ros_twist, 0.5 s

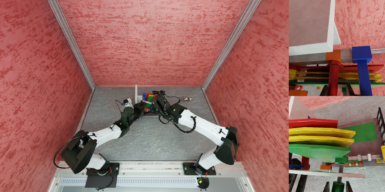R 330 -21 239, 70 24 -67, 2 -95 -32, 22. L 358 53 228, 84 -53 -13, 0 -25 97, 23. Camera -126 56 892, 64 -1 -77, 0 -100 1

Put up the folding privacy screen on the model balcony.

right_twist: {linear: {x: -0.033, y: -0.015, z: 0.017}, angular: {x: -0.09, y: 0.03, z: 0.06}}
right_gripper: {position: 0.029}
left_twist: {linear: {x: -0.088, y: 0.053, z: -0.029}, angular: {x: 0.15, y: 0.09, z: 0.00}}
left_gripper: {position: 0.024}
